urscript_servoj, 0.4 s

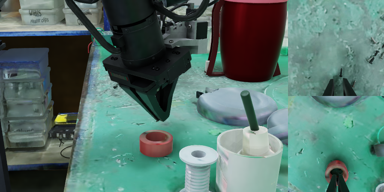R joints 4 120 91 -44 -10 -37, 460 -240 57, 26 21 -94, 67 -74 2, 5. L joints -21 145 129 -66 17 69, 467 80 30, 1 -31 -95, -100 2 -2, 16. Camera 420 -713 256, 3 94 -35, 100 -4 -1
servoj([0.0770, 2.0919, 1.5885, -0.7706, -0.1796, -0.6409]) # right
rq_move(242) # right
servoj([-0.3717, 2.5263, 2.2476, -1.1459, 0.2984, 1.2011]) # left
rq_move(211) # left

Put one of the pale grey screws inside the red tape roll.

servoj([0.0709, 2.1382, 1.5981, -0.7824, -0.1744, -0.6394]) # right
rq_move(249) # right
servoj([-0.3739, 2.5595, 2.2432, -1.1437, 0.3023, 1.2004]) # left
rq_move(212) # left
